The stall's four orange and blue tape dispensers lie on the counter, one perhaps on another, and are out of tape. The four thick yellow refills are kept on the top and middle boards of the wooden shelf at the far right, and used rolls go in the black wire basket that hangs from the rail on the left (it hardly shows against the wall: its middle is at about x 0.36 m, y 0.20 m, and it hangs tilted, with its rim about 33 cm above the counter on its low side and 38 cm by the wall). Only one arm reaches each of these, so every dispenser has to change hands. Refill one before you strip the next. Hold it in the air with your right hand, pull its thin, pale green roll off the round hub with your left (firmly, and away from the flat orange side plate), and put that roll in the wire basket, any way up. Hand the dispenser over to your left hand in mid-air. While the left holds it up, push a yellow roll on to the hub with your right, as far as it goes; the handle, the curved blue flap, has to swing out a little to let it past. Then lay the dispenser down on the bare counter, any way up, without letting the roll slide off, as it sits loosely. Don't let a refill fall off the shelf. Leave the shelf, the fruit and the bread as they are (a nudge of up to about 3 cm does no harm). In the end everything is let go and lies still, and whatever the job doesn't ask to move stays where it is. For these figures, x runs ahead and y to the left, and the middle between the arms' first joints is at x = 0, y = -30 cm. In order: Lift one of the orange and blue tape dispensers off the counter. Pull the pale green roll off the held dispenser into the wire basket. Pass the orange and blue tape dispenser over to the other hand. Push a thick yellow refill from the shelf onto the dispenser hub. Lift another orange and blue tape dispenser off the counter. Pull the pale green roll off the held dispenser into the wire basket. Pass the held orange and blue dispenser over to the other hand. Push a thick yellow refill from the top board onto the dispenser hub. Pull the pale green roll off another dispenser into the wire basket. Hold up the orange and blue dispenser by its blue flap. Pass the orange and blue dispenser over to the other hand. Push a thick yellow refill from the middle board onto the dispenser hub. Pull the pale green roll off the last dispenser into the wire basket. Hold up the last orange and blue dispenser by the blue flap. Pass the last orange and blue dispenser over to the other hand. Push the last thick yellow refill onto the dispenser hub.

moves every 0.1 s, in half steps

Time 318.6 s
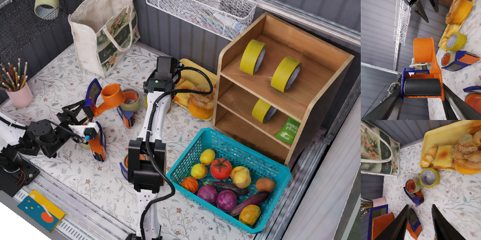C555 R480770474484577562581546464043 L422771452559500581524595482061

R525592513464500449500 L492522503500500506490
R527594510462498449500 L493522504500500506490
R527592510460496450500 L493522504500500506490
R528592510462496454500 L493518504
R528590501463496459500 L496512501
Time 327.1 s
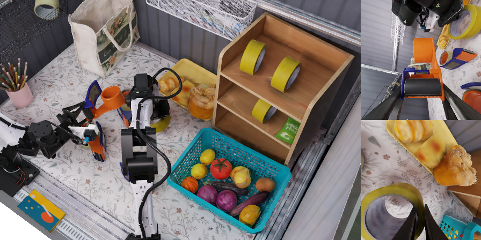C555 R489798468539581543590456502014 L421773452559502580521596482061

R510398492517470450490
R513398500517472448490
R514400504517472448490
R514402510516474446490
R515404512518476446490
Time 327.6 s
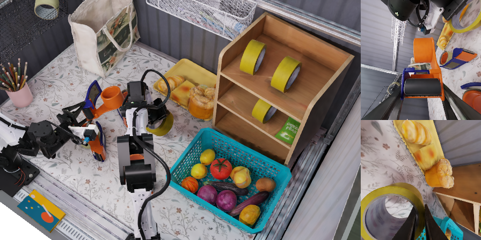C555 R490793465550570552572434520014 L421773452559502580521596482061

R517402520520478445490
R516402524522480444490
R519400532524482444490
R518396536526484445490
R521396539530486444490
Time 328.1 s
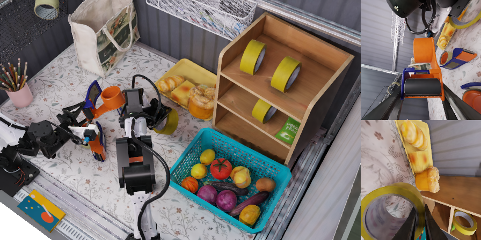C555 R493790467559553561545416529014 L421773452559502580521596482061

R526396542532488443490
R524402541532488443490
R521408539532490443490
R513424532528488444490
R508440525522486444490
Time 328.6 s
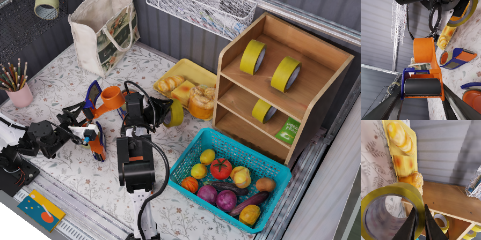C555 R495785473563528572513404526014 L421773452559502580521596482061

R498456507512482448490
R488460496509478451490
R481468487507476458490
R476478485505474463490
R476486491507476470490
